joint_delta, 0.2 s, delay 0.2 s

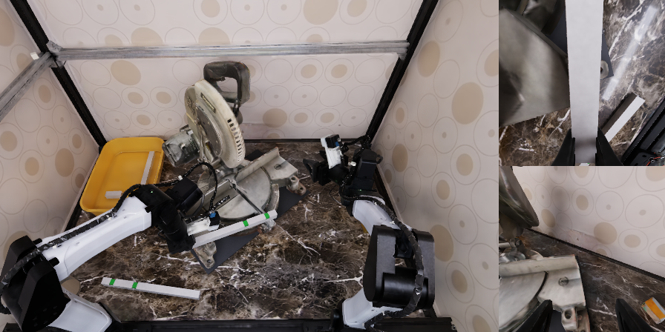R joints -9 89 53 17 -38 -12, 455 -273 218, 83 49 -26, 50 -86 -1, 61. L joints -39 88 69 -65 3 29, 216 116 127, 3 -11 -99, -93 -37 1, 20. Camera -129 -65 882, 64 0 -77, -1 -100 -1

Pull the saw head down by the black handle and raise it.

R500500500500500500501 L594476500498493435480
